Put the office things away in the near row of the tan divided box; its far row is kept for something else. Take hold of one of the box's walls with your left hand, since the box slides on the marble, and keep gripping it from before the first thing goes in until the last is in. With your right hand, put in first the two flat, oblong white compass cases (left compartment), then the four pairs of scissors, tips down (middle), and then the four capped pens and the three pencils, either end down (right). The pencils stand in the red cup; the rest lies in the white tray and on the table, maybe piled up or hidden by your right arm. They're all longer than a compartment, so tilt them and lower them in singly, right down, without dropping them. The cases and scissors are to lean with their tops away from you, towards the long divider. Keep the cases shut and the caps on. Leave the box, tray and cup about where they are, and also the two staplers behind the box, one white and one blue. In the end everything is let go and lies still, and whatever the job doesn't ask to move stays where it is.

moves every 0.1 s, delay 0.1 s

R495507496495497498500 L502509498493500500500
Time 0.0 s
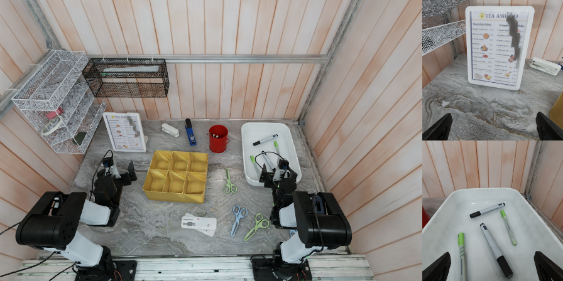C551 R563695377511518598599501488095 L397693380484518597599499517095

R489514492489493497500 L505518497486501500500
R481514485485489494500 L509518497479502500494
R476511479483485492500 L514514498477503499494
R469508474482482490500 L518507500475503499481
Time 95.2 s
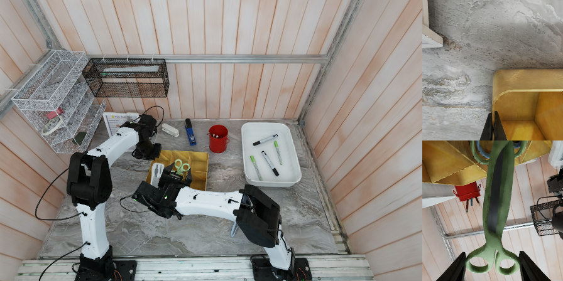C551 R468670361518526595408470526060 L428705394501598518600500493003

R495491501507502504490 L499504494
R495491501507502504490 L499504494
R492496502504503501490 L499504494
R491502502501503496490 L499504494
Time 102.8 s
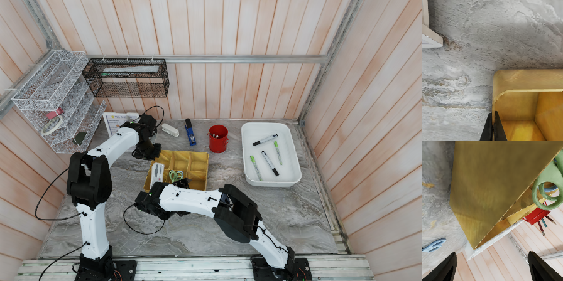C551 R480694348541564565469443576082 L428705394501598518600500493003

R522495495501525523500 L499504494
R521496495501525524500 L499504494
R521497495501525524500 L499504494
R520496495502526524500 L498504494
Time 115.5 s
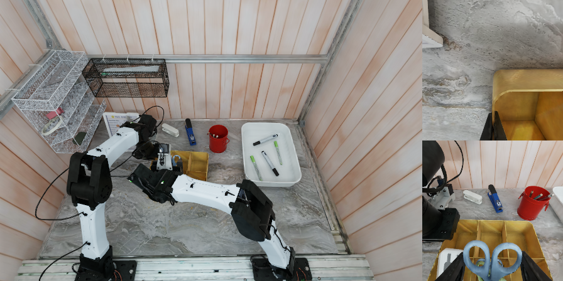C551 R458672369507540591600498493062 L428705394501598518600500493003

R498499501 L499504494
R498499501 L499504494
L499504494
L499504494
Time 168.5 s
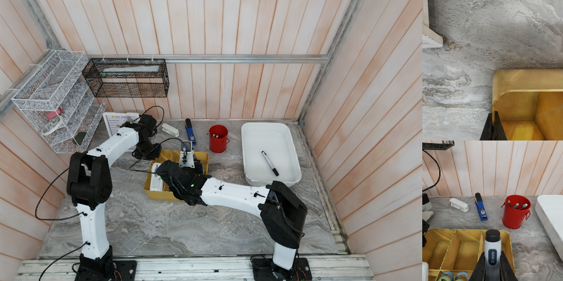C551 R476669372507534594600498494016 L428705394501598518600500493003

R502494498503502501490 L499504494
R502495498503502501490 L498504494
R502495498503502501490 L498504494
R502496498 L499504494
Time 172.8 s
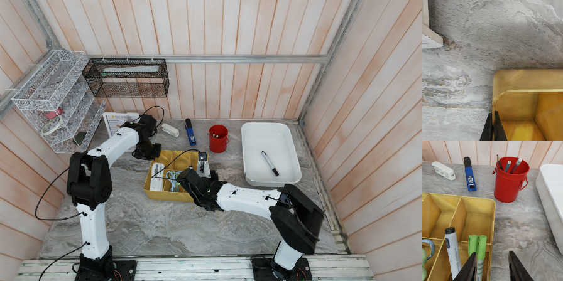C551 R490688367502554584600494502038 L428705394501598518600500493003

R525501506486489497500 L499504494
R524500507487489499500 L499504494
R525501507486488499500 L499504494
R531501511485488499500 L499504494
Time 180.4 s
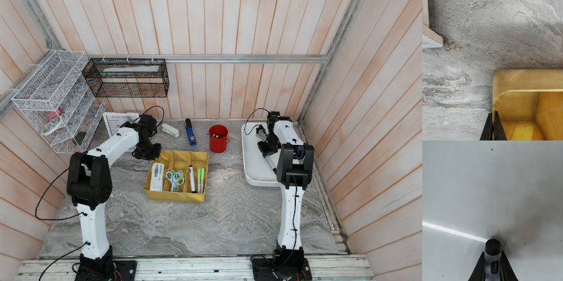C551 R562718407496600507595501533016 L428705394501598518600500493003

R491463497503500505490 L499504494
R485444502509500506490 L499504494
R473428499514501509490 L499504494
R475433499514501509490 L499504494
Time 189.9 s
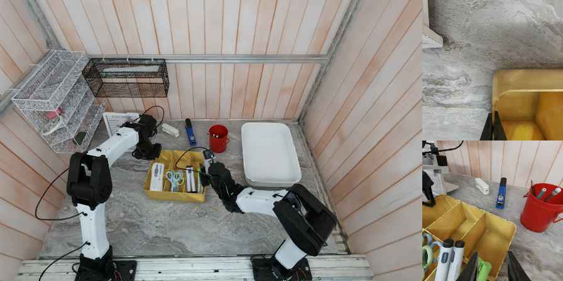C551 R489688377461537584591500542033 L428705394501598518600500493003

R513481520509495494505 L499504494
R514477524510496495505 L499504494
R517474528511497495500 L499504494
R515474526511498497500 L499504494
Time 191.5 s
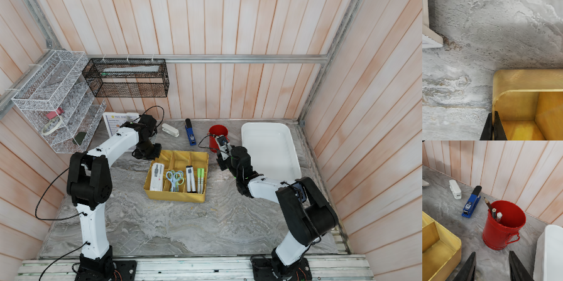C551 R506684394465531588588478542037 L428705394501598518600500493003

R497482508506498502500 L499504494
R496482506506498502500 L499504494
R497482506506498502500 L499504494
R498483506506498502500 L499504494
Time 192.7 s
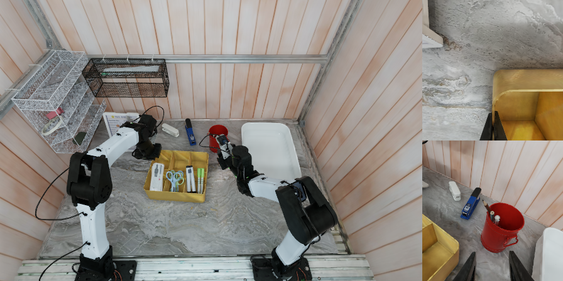C551 R506683395464529589588478543037 L428705394501598518600500493003

R498486505504499502500 L499504494
R499491504503499502500 L499504494
R500496502 L499504494
L499504494
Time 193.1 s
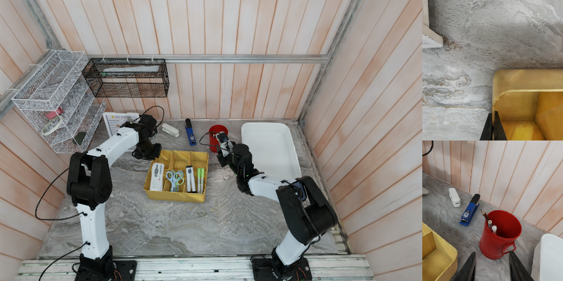C551 R506680396463525590588477542037 L428705394501598518600500493003

L499504494
L499504494
L499504494
R498500508501502500500 L499504494
R496500517502504500500 L499504494
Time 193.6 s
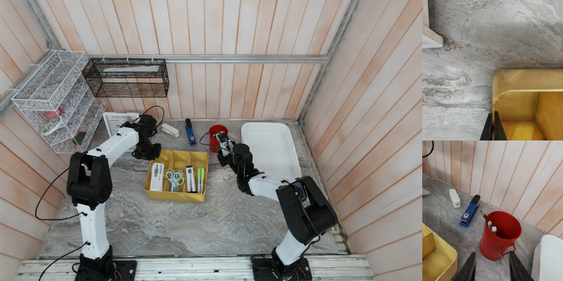C551 R505679396463524589588478543037 L428705394501598518600500493003

R493501524502505500500 L498504494
R493502526502505500500 L499504494
R495502523501505500500 L499504494
R495502520501503500500 L499504494
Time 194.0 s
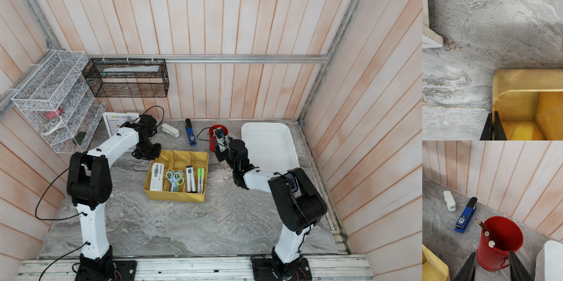C551 R503681404465524591589477540037 L428705394501598518600500493003

R495502517 L498504494
R496502515 L499504494
R499501511498502500500 L499504494
R501500507497502500500 L499504494
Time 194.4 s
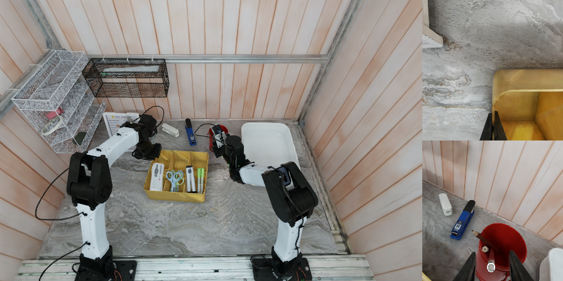C551 R501681409465523591589477539037 L428705394501598518600500493003

R501501502496502500463 L499504494
R501505500496502499463 L499504494
R502508498495502499483 L499504494
R503508499496502499500 L498504494
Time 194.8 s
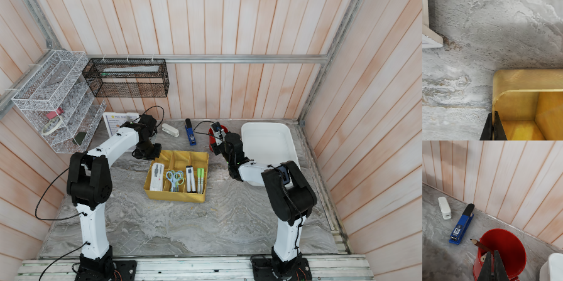C551 R500679411465522591589477539004 L428705394501598518600500493003

R504508499496502499500 L499504494
R504508499496502499500 L499504494
R505507495490501498497 L499504494
R507506492484499497497 L499504494
R510491489480498497497 L498504494
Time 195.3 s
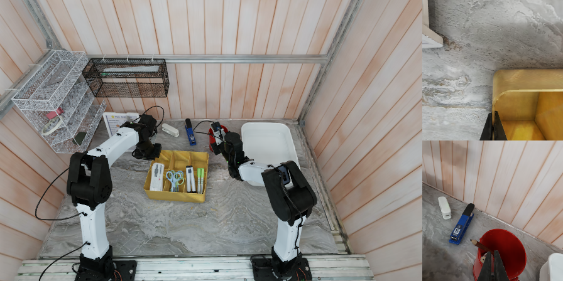C551 R500679411465523591589477540004 L428705394501598518600500493003

R514478486478498498497 L498504494
R515465485479498499497 L499504494
R514456484481497501497 L499504494
R513457482480497501497 L499504494
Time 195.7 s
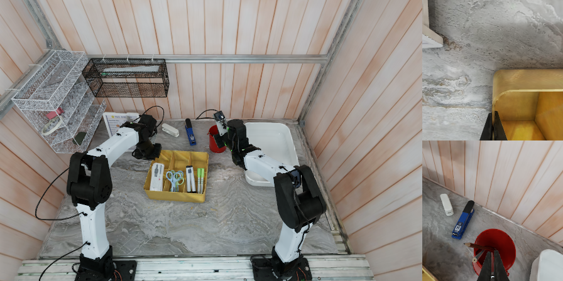C551 R503669412465536586588482544004 L428705394501598518600500493003

R513462480479497500497 L499504494
R513468475476496500497 L499504494
R513472471473495499497 L499504494
R508478470472493500497 L498504494
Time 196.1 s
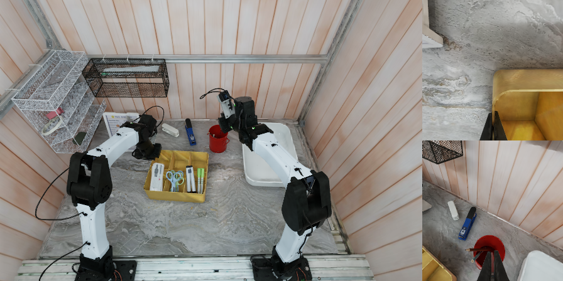C551 R507650411462544581587489548004 L428705394501598518600500493003

R501487471470492501497 L499504494
R488510463467491503497 L499504494
R478526453465491504497 L499504494
R482533455469493503497 L499504494
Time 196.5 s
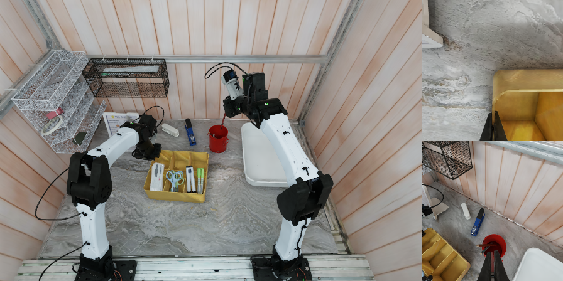C551 R508635408455553571584500554004 L428705394501598518600500493003

R476529453471492503497 L499504494
R473522453473492504497 L499504494
R476518459477494504497 L499504494
R474520458475493503497 L498504494
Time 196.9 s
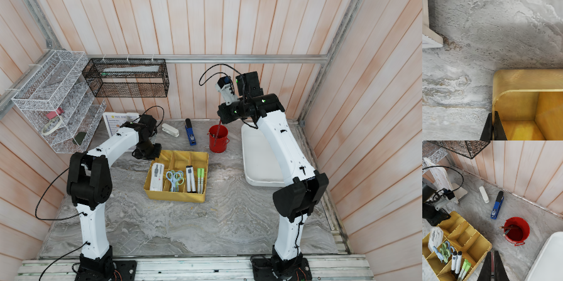C551 R501639398448565555580515558004 L428705394501598518600500493003

R474522459473492502497 L499504494
R472525462472491502497 L499504494
R474529462473491501497 L499504494
R482527466477493499497 L499504494
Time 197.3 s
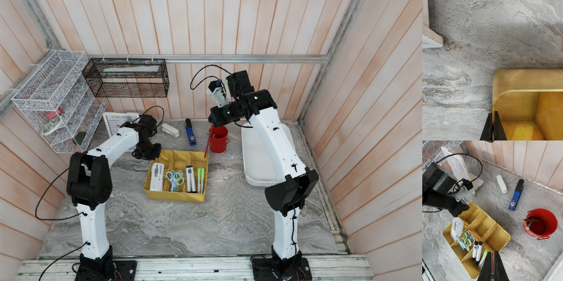C551 R493641391441571539574528560004 L428705394501598518600500493003

R487524469480494499497 L499504494
R490519472484495499497 L499504494
R491518474485495499497 L499504494
R491517476487495499497 L499504494
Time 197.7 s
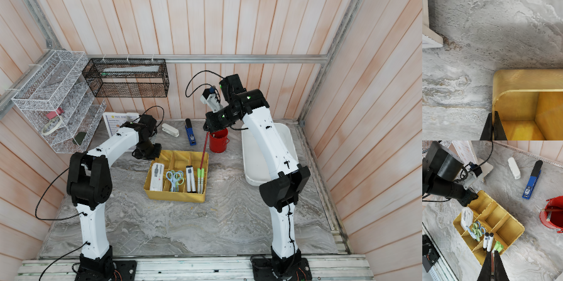C551 R489646386439575527571536560004 L428705394501598518600500493003

R492517479488496498497 L499504494
R493517480489496498497 L499504494
R494517480489497498497 L499504494
R494518480488497498497 L498504494
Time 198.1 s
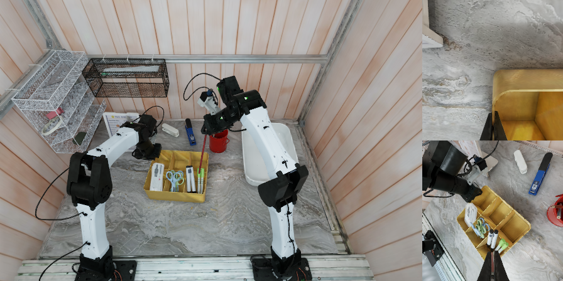C551 R487648384439576522570539560004 L428705394501598518600500493003

R495519480488496498497 L498504494
R496516481489497498497 L499504494
R497515482490497498497 L499504494
R497515484490498498497 L499504494
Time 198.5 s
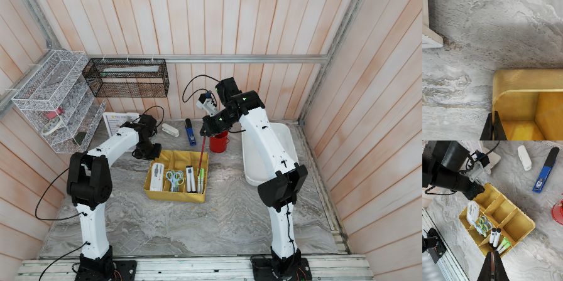C551 R486649383438576519569541560004 L428705394501598518600500493003

R498514484491498498497 L499504494
R498513484491498498497 L499504494
R498512485492498497497 L499504494
R498509485493498498497 L499504494
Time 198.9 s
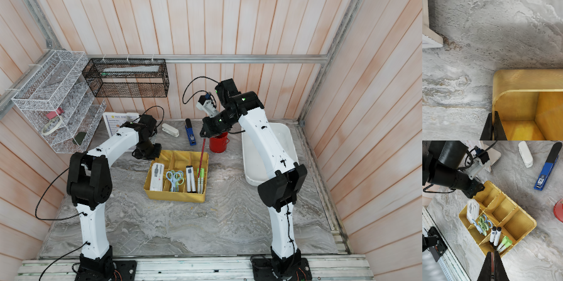C551 R486650382438577517569542560004 L428705394501598518600500493003

R498509485493498498497 L499504494
R498509486493498498497 L499504494
R498509486493498498497 L499504494
R498509486493498498497 L499504494
R498509486493498498497 L499504494
R498509486493498498497 L499504494
R498508487493499498497 L498504494
R499507491495499499497 L499504494
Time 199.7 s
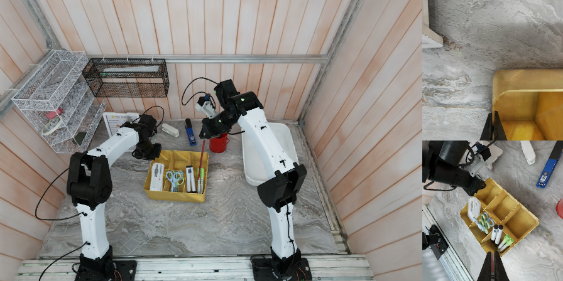C551 R485651380439577515568543560004 L428705394501598518600500493003

R501506495496500499497 L499504494
R501504498 L499504494
R501503498 L499504494
R501503499 L499504494
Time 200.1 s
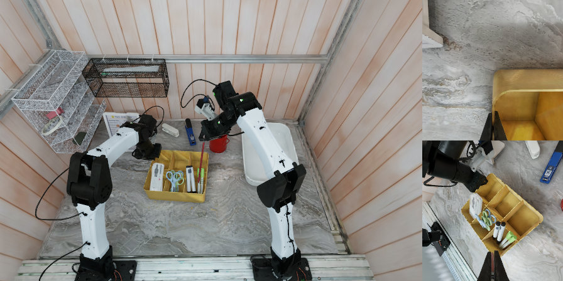C551 R485652379439578512568544559004 L428705394501598518600500493003

L499504494
L499504494
R501502506501505501497 L499504494
R501503512504510501497 L498504494
R503505511504513501497 L499504494
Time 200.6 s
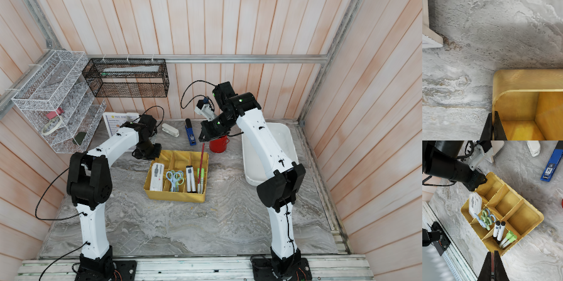C551 R485655379440579511569545557004 L428705394501598518600500493003

R506496508508514501497 L499504494
R504491505509510501497 L499504494
R501494504508506500497 L498504494
R497505506505503499497 L499504494
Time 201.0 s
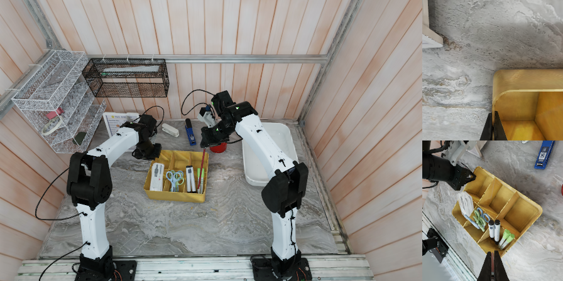C551 R486662379443581513575545548004 L428705394501598518600500493003

R495518507501500497497 L499504494
R494525507499499496497 L499504494
R492531509498498495497 L499504494
R491538509497497494497 L499504494
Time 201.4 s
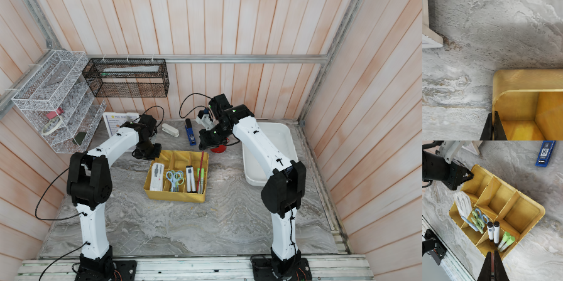C551 R484667379444582512576545547004 L428705394501598518600500493003

R491540508496496493497 L499504494
R492537507497496493497 L499504494
R492534508498496494497 L499504494
R493525508500496495497 L499504494
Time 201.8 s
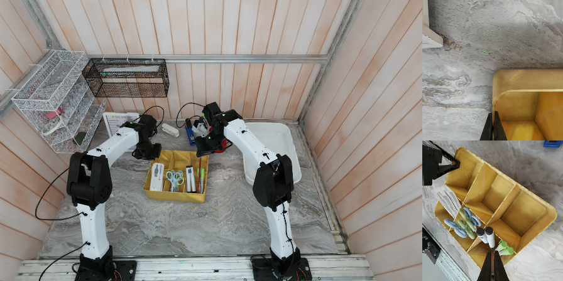C551 R481681380449586502577545545004 L428705394501598518600500493003

R495517508501497496497 L499504494
R498508508503497497497 L499504494
R501502506503498498497 L499504494
R501501505504498498514 L499504494
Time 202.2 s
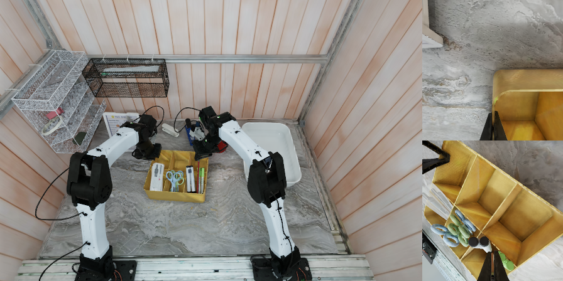C551 R479687381451587498577544545004 L428705394501598518600500493003

R501501505504498498513 L499504494
R501501505504498498510 L499504494
R501501505503499498500 L499504494
R501501505503499498500 L499504494
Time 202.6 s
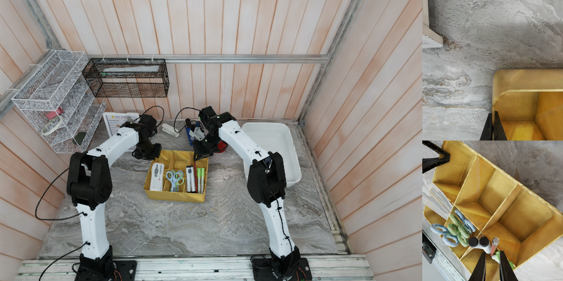C551 R479687381451587498577544546016 L428705394501598518600500493003

R501500505503499498500 L499504494
R504489503504498499500 L499504494
R507477501504496500500 L499504494
R507468508512495502500 L499504494
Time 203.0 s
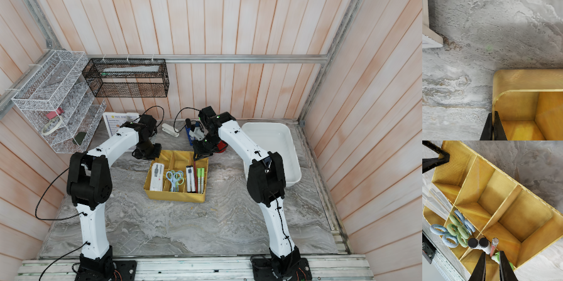C551 R479687381451587498577544547016 L428705394501598518600500493003

R507463516519496505500 L499504494
R511472517525496505507 L499504494
R514473517531496505507 L498504494
R516474522535497505510 L499504494
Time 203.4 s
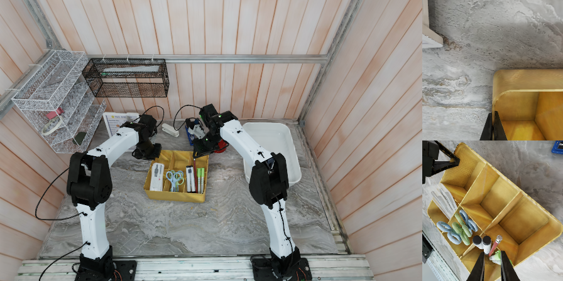C551 R480684381449586503573541555021 L428705394501598518600500493003

R514474530539497506507 L499504494
R514478535540498506508 L499504494
R515481537540499506505 L499504494
R516479538541499507506 L498504494
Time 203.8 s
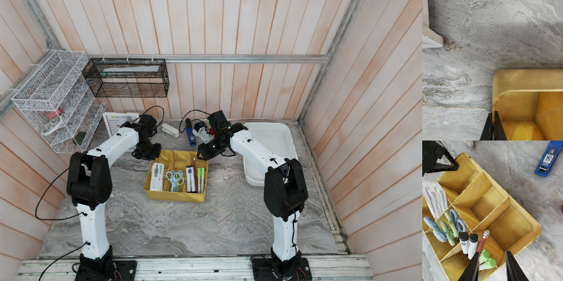C551 R484685383445581522569529566032 L428705394501598518600500493003

R516475539542499507500 L499504494
R518472538542499507500 L499504494
R519469537542499507500 L499504494
R521470536541499507500 L499504494
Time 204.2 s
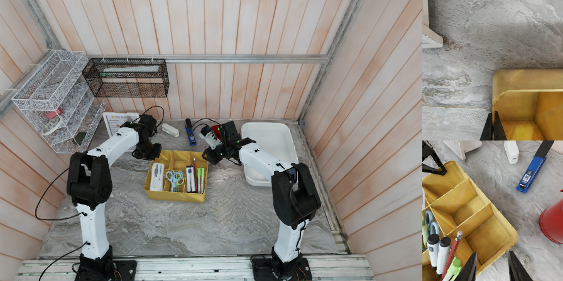C551 R490689388441570541567513573036 L428705394501598518600500493003

R522470534540499507500 L499504494
R521469531540499506500 L499504494
R519467527538499506500 L499504494
R513464522533499505500 L499504494
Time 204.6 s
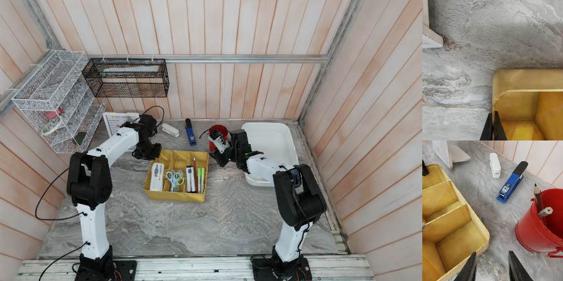C551 R498693395439556556566496575036 L428705394501598518600500493003

R511463521531498505500 L498504494
R510465519529499505500 L499504494
R511473516527499504500 L499504494
R509480513521500503500 L499504494
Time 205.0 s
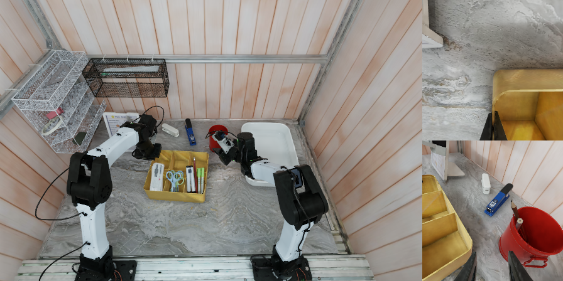C551 R501688399436539566565482574036 L428705394501598518600500493003

R509485512519500502500 L499504494
R509486511519500502500 L499504494
R510486509519500502500 L499504494
R511489509517501502500 L499504494
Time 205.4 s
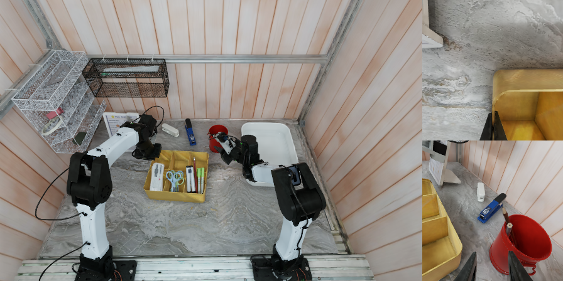C551 R502688401434529569564474572036 L428705394501598518600500493003

R510488508516501502500 L498504494
R507486507513501501500 L499504494
R506486505511502501500 L499504494
R506487504509502501500 L499504494
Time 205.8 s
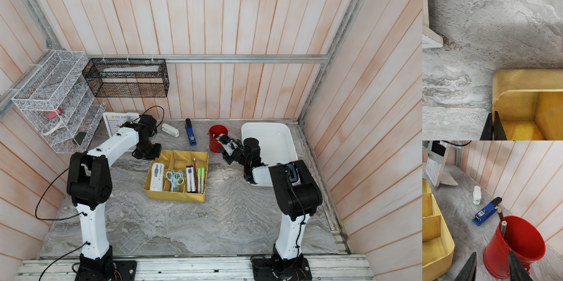C551 R504688403433522571564469570036 L428705394501598518600500493003

R506489503507502500500 L499504494
R506492503506502500500 L499504494
R506493503505502500500 L499504494
R506493503505502500500 L499504494
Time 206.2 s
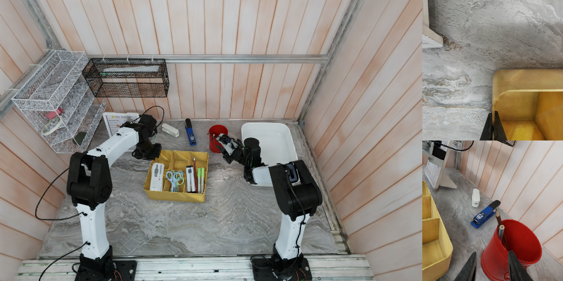C551 R503687403433520571564467569036 L428705394501598518600500493003

R506494503504502500500 L499504494
R506494503504502500500 L499504494
R506494503504502500500 L499504494
R506494503504503500500 L499504494
R507494504504503500500 L499504494
R506494503504503500500 L499504494
R506495503504503500500 L499504494
R506495503504502500500 L499504494
R506495503503502500500 L499504494
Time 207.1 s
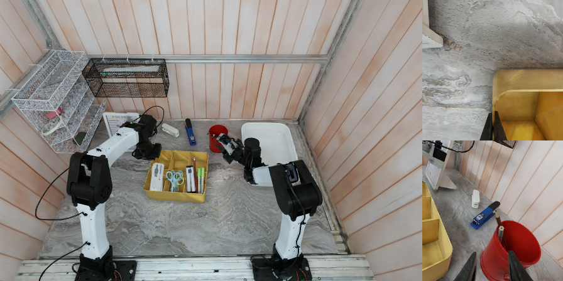C551 R503686403433519572564466569036 L428705394501598518600500493003

R506495503503503500500 L499504494
R505496503503502500500 L499504494
R504496503503502500500 L499504494
R505496503503502500500 L499504494
R505496503503502500500 L498504494
R504496503503502500500 L498504494
R504495503503502500500 L499504494
R504496503503502500500 L499504494
R505495503503502500500 L499504494
R501494510504503500500 L499504494
R497493517504503499500 L499504494
R492491524505504499500 L499504494
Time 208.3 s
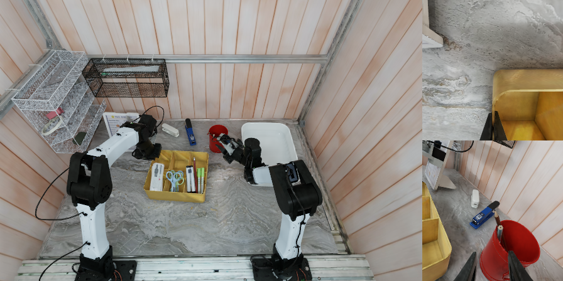C551 R504687404433519572564466569036 L428705394501598518600500493003

R490486529506504500500 L499504494
R487488526505503500500 L499504494
R486493522503503500500 L499504494
R488496519502503499500 L499504494
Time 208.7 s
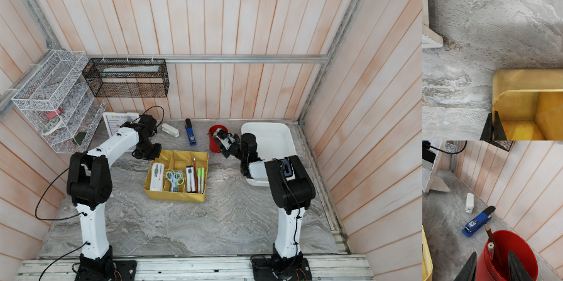C551 R500685411433516573565464567036 L428705394501598518600500493003

R489497517502503499500 L499504494
R494496513500503499500 L498504494
R498495511498503499500 L499504494
R500494508497503500500 L499504494
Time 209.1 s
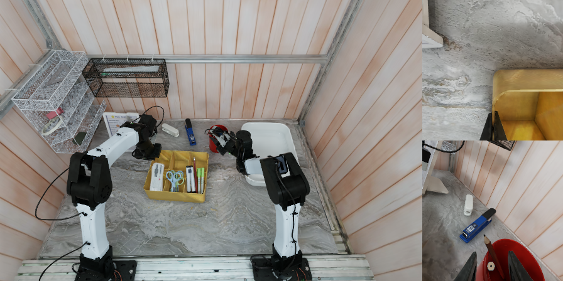C551 R497686414433517572564464568036 L428705394501598518600500493003

R501493508498503500500 L499504494
R501492507499503500464 L499504494
R501491506500503500464 L499504494
R502491506501503501484 L499504494
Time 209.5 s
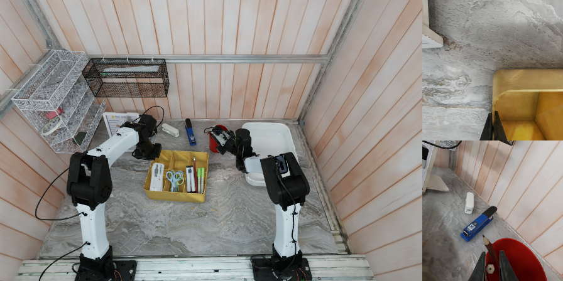C551 R497687415433520572564466569010 L428705394501598518600500493003

R502490506501503501500 L498504494
R502490505501503501500 L499504494
R502490505502503501500 L499504494
R505488503495503501497 L499504494
R509485501489503502497 L499504494
R515472499485504503497 L498504494
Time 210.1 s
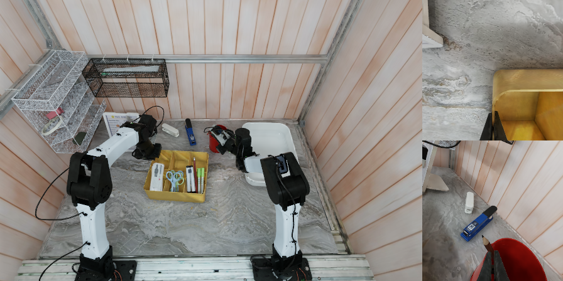C551 R496687415434521572564467569005 L428705394501598518600500493003

R521459496482505504497 L498504494
R524446495482505506497 L499504494
R526436496484505507497 L499504494
R525434494485504507497 L499504494
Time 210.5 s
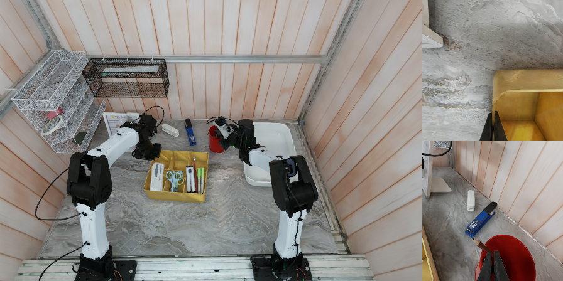C551 R501678415435531569567480572005 L428705394501598518600500493003

R523440491484504506497 L499504494
R522448487480503505497 L499504494
R522453484477503504497 L499504494
R517462481476502501497 L499504494
